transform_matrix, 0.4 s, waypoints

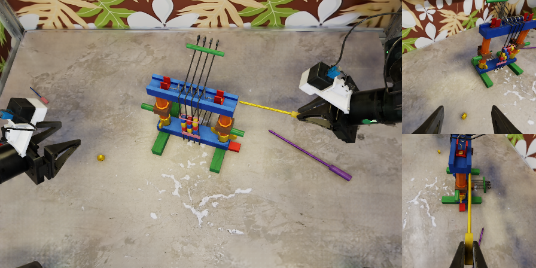R 317 -195 199, 28 70 -65, 94 -32 6, 9. L 278 264 186, 68 -60 -42, -66 -75 1, 57. Camera -6 -5 720, 48 1 -88, 1 -100 -1
right matrix: 0.165 0.945 0.283 0.317 0.637 -0.321 0.701 -0.195 0.753 0.065 -0.654 0.199; gripper: 0.009
left matrix: 0.323 -0.657 0.682 0.278 -0.267 -0.754 -0.600 0.264 0.908 0.011 -0.419 0.186; gripper: 0.057

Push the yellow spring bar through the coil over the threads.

right matrix: 0.191 0.950 0.249 0.306 0.572 -0.314 0.758 -0.178 0.797 -0.002 -0.603 0.212; gripper: 0.000
left matrix: 0.322 -0.657 0.682 0.278 -0.267 -0.754 -0.600 0.263 0.908 0.011 -0.419 0.186
